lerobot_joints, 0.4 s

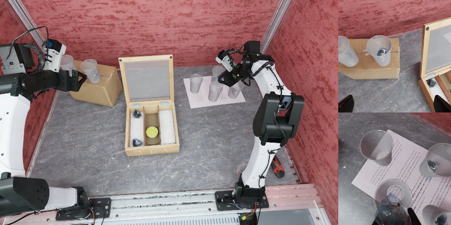R joints -8 115 103 -50 -26 -38, 497 -298 160, 48 37 -80, 60 -80 -1, 25. L joints 8 81 93 -53 22 16, 384 297 335, 75 -26 -60, -32 -95 2, 93. Camera -114 -22 821, 55 -2 -83, -5 -100 -1
{"right_j1.pos": -7.5, "right_j2.pos": 115.1, "right_j3.pos": 103.0, "right_j4.pos": -49.7, "right_j5.pos": -25.6, "right_j6.pos": -37.7, "right_grip.pos": 26, "left_j1.pos": 8.4, "left_j2.pos": 80.6, "left_j3.pos": 92.5, "left_j4.pos": -52.5, "left_j5.pos": 22.1, "left_j6.pos": 16.1, "left_grip.pos": 96}

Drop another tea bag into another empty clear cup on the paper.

{"right_j1.pos": -6.0, "right_j2.pos": 116.7, "right_j3.pos": 98.6, "right_j4.pos": -43.1, "right_j5.pos": -24.8, "right_j6.pos": -36.2, "right_grip.pos": 45, "left_j1.pos": 8.4, "left_j2.pos": 80.6, "left_j3.pos": 92.5, "left_j4.pos": -52.5, "left_j5.pos": 22.1, "left_j6.pos": 16.1, "left_grip.pos": 97}
